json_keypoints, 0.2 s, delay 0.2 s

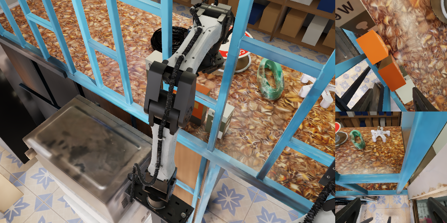R 188 -218 325, 83 -2 -55, -2 -100 0, 94. L 351 250 243, 18 21 -96, 86 -51 5, 57. Camera -231 -22 828, 52 36 -78, 57 -82 0
{"right": {"points": [88.0, -215.6, 391.5, 189.3, -160.8, 325.3, 186.6, -274.7, 324.8]}, "left": {"points": [329.7, 225.0, 357.9, 384.2, 230.4, 244.5, 318.0, 269.5, 240.6]}}

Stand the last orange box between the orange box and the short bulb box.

{"right": {"points": [88.0, -215.6, 391.5, 189.3, -160.6, 325.4, 186.6, -274.6, 324.9]}, "left": {"points": [308.1, 227.2, 381.7, 374.0, 218.7, 274.5, 328.8, 282.1, 270.0]}}
